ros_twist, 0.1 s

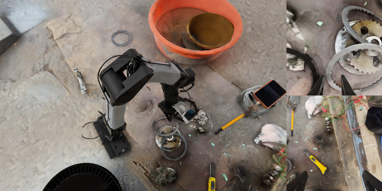R 277 -279 301, 45 0 -89, 2 -100 1, 95. L 255 157 35, -14 -47 -87, -97 -9 21, 29. Camera 14 3 793, 22 37 -90, 86 -52 0

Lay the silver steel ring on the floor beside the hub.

right_twist: {linear: {x: 0.000, y: 0.000, z: 0.000}, angular: {x: 0.00, y: 0.00, z: 0.00}}
right_gripper: {position: 0.095}
left_twist: {linear: {x: -0.003, y: -0.016, z: -0.019}, angular: {x: 0.02, y: 0.02, z: 0.00}}
left_gripper: {position: 0.028}
